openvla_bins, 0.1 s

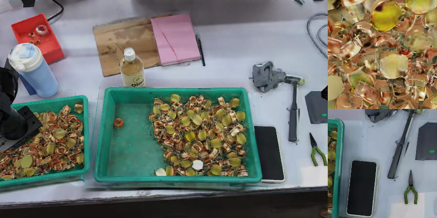R 365 -32 518, -4 1 100, 100 -4 4, 93. L -353 74 684, -15 35 93, 72 -60 34, 29. Camera 753, 0 -47 -88

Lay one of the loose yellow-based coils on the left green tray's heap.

128 128 128 128 128 128 255 128 128 128 128 128 128 71
